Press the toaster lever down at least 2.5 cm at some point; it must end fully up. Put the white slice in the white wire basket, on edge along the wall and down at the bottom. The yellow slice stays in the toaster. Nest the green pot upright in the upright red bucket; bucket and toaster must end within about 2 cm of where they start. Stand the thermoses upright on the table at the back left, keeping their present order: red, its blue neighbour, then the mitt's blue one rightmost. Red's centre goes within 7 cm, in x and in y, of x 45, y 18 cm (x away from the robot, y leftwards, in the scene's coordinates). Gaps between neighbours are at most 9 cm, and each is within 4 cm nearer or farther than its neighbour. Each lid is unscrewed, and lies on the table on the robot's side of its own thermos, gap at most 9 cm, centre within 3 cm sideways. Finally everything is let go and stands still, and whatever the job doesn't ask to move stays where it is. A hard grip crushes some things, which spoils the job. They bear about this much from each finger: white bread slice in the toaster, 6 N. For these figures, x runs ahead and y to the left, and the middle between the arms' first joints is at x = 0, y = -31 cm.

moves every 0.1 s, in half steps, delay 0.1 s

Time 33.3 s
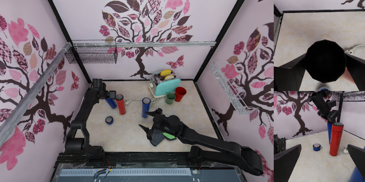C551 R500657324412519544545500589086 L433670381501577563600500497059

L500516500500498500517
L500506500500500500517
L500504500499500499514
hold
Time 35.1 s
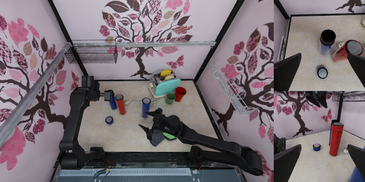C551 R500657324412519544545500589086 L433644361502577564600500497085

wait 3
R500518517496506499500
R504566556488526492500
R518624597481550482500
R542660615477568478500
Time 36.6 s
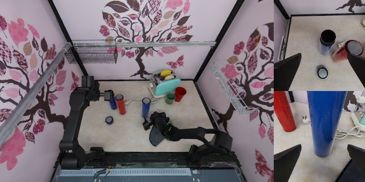C551 R515697350457543580588498548086 L433644361502577564600500497085

hold
L506500497499504501500
L522498488500516506500
L545496473500532514500
L561496459502548521500
L574496446504560528500
L580498433505570532500
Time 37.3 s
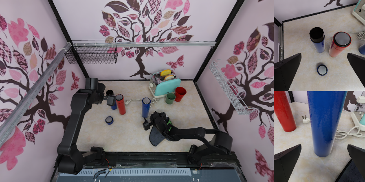C551 R515697350457543580588498548086 L442643355510577563595511472085

L579500423506576534500
L573500415509580534500
L563502411512582534500
L554502411513580532500
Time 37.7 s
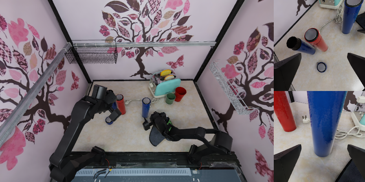C551 R515697350457543580588498548086 L459643337528578557556535425085

L542504416516574529500
L531504424515566525500
L520504436513556521500
L512504453510542515500
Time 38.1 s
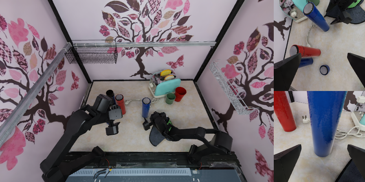C551 R515697350457543580588498548086 L466644321539579548509549413085

L505504472506524508500
L503500489503510503500
hold
hold
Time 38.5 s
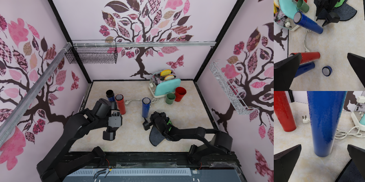C551 R515697350457543580588498548086 L467644318541579546498551414085

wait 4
R495504511504500501500
R489508520509500503500
R486508526510500507500
R492504514507498504500
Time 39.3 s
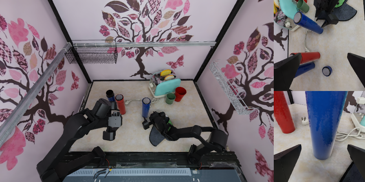C551 R514699353457538582588498547086 L467644318542579546498551414085

R493504516507500504500
R488508519509500503500
R485508524511500505500
R492504514507500504500
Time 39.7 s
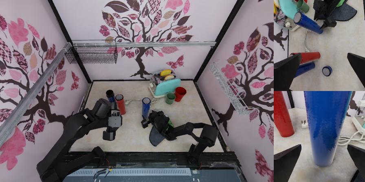C551 R511700357456532584588498548086 L467644318542579546498551414085

R493504516506498503500
R488502522507498504500
R485502527510500507500
R490500516507500504500
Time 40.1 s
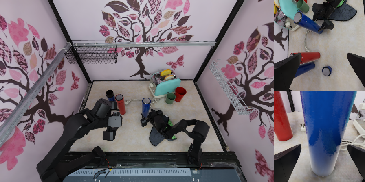C551 R510701361454527585588499548086 L467644318542579546498551414085

R492502514507500504500
R488502522510500504500
R484500526511500505500
R490500516506500503500
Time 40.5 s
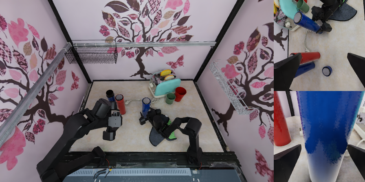C551 R508701365454521586588499547086 L467644318542579546498551414085

R497502506501500501460
R500502500500500500460
R500500500500500500473
R500500500500500500486
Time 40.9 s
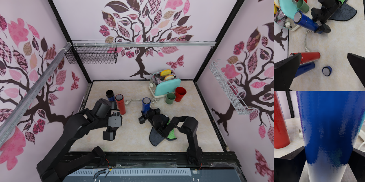C551 R507701366454519587588499547059 L467644318542579546498551414085

R499500499500498500486
R500500500500500500486
R484482479504494493490
R467462460508490488490
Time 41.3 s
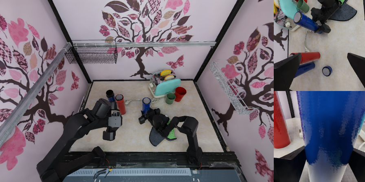C551 R506701366453519586588498548059 L467644318542579546498551414085

R459458456512484481490
R465462461516480477490
R468464464518478476490
R467466463516478474490
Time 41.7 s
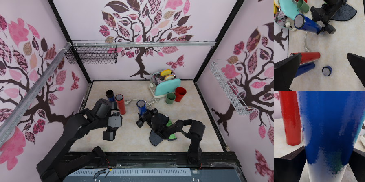C551 R499693357444519581578479559059 L467644318542579546498551414085

R465464461518478476490
R467464463518478476490
R465464461518478476490
R464462463518478476490
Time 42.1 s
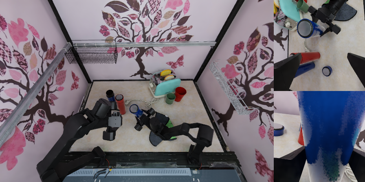C551 R492687349435521573562459567059 L467644318542579546498551414085

R465466461516478474490
R467466463516478474490
R465466461518476476490
R465464461518476476490
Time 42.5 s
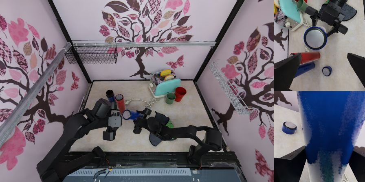C551 R485681342429526565542442570059 L467644318542579546498551414085

R480476478511486486490
R493488493504496496490
hold
R499496499
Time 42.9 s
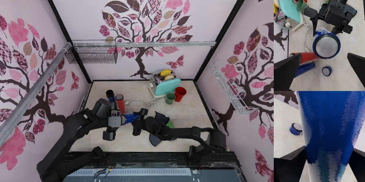C551 R482678339426529561533436570059 L467644318542579546498551414085

hold
R500496500
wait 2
L507512501
L513520504
L516520507
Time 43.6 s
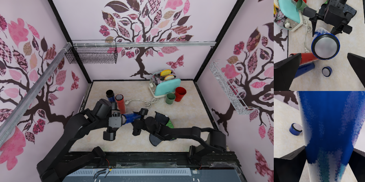C551 R482678339426528561533436570059 L468646318542579545497551414085

L514520508
L516522510
L513522510
L512520511
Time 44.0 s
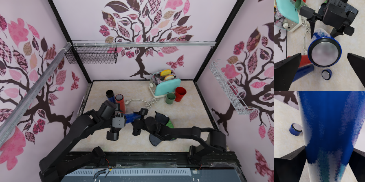C551 R482678339426528561533436570059 L471649319542579546497551414085

L513522512
L512522514
L507512507500500500460
L503504503500500500460
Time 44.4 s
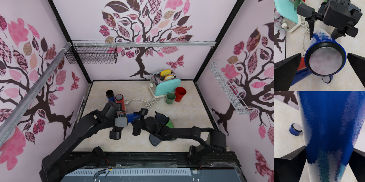C551 R482678339426528561533436570059 L473654321542579546498551414070

L500500500500500500473
L500502500500500500485
L500500500500500500486
L500502500499500501486
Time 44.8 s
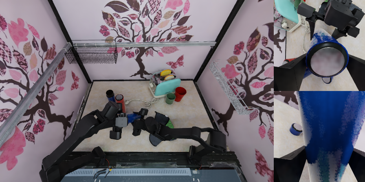C551 R482678338426528561533436570059 L473654322542579546498551414058

L500500500481466479490
L500500500461432457490
L500500500452412446490
L500500500452412446490
L500500500452414446490
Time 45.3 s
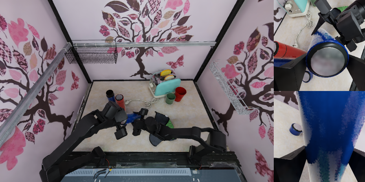C551 R482678339426528561533436570059 L473653321542579546548524416058

L499500501452414446490
L499500501451414447490
L499500501452414446490
L500500503456420450490
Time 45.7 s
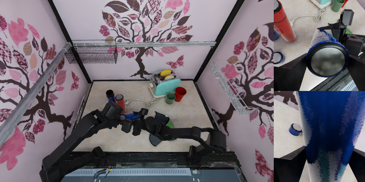C551 R482678339426528561534437570059 L474653321543579545590470467058

L499500501459426456490
L497500503474450472490
L497500503484472485490
L491494497496490496490
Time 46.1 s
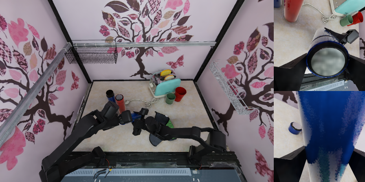C551 R483679339427529562534437570059 L474653321543578545586449507058

L487484493499494499490
L484478490
L484476488
L486474486
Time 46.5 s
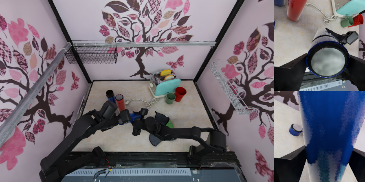C551 R482677338426527561534437570059 L472650320542579545585449510058

R503504503 L486474486
L491484492
R500498500496500504490 L490486504501498501490
R499500501492500509490 L485484516503496503490
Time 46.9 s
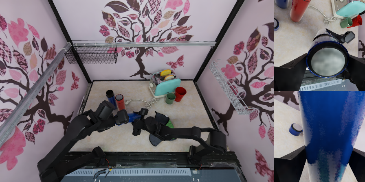C551 R482678339426528561534437570059 L469646318541579546585449512058

R499498501490500510490 L481482517503496506490
R500498500489500512490 L482484516503496506490
R501500501489500509490 L485486513503496503490
R499500499490500507490 L488486513503498503490
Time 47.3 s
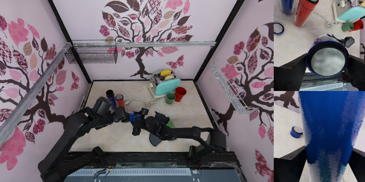C551 R482678339425527560538444573059 L466643321537579549587451513058

R500500500494500506490 L492490509
R500496500494500506490 L492490509503498503490
R500498500493500504490 L489490509
R500498500494500506490 L490488510503498503490
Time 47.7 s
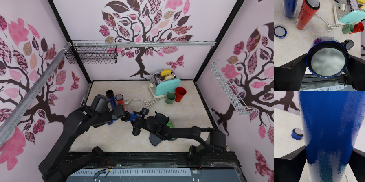C551 R482678339424527559540448576059 L464641323535579550587453513058

R500498500494500506490 L492490509
R500498500494500506490 L493492507
R500500500496500504490 L493492507501498501490
R500498500496500504490 L493492504
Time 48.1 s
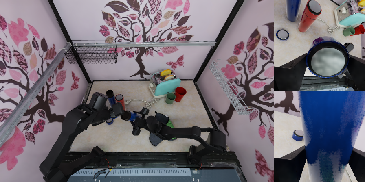C551 R482678339423526558542453577059 L462639325534579551588454513058

L494494506
R500498500496500504490 L494494506501498501490
L494494506
R500502500494500503490 L494492506
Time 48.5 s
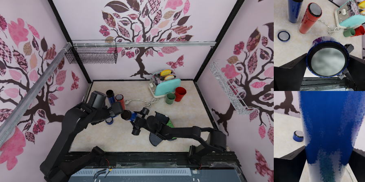C551 R482678339423526558543455578059 L461638326532579552588454514058

R499500499496500504490 L493494507501498501490
R500498500496500504490 L494494506
L494494506501498501490
R500500500497500503490 L494494506
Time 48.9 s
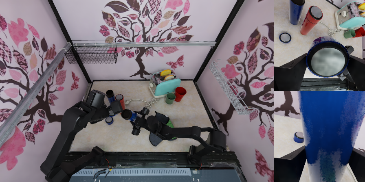C551 R482678339422526557544458579059 L459637327531579553588455515058

R499496499485500513490 L499494501
R500496500475500523490
R500496500468500528490
R500496500468500528490
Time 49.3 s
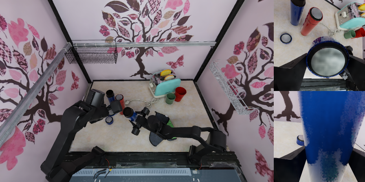C551 R482677339420524555549472583059 L459637327531579553588456515058

R499498499471500528490
R500498500471500528490
R500498500482500516490
R500498500492500506490
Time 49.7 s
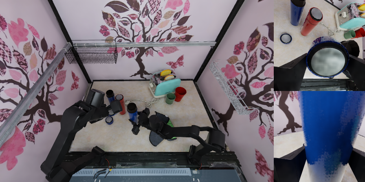C551 R482676338417520552553498585058 L459636327531579553588455515058

hold
hold
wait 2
L497510511500498503490
L488530536495492509490
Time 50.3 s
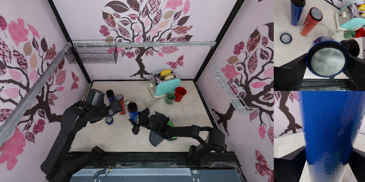C551 R482677338417520551552500585058 L459637327531579553588456515058

L476564568485486516490
L457598592476482522490
L429628601469478523490
L400654593462476522490
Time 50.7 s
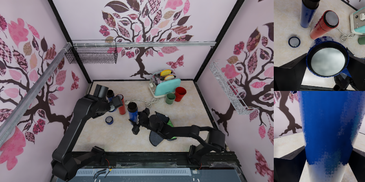C551 R482677338417520551553500585058 L452651341516587546590468529058

L379670569457474519490
L367676539456476514490
L366672505456476508490
L381656477460480501490
